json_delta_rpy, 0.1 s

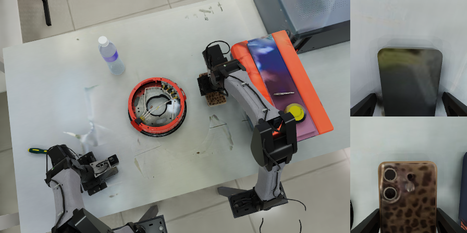R 457 -185 58, 21 -4 -98, -4 -100 3, 74. L 249 321 15, 2 -16 -99, -98 -22 2, 92. Camera 153 49 949, 24 -7 -97, -26 -97 0

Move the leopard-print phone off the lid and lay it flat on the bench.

{"right": {"position": {"x": 0.5, "y": 0.1, "z": -10.8}, "rotation": {"roll": 0.0, "pitch": 0.1, "yaw": 0.2}, "grip": 0.36}}
